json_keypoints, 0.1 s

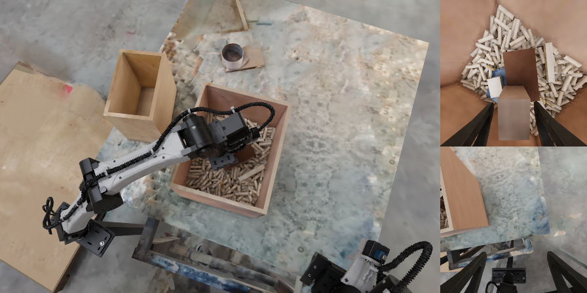R 271 -341 316, 48 0 -88, -1 -100 0, 94. L 418 9 163, 26 -12 -96, -65 -75 -8, 63. Camera 219 -90 942, 25 14 -96, 50 -87 0
{"right": {"points": [214.0, -340.8, 421.7, 271.7, -284.1, 316.2, 270.7, -398.1, 316.1]}, "left": {"points": [386.7, 23.4, 277.8, 391.1, -22.0, 159.4, 444.8, 40.3, 166.3]}}

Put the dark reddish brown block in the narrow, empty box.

{"left": {"points": [386.7, 23.4, 279.0, 404.9, -6.1, 162.3, 431.1, 24.3, 165.7]}}
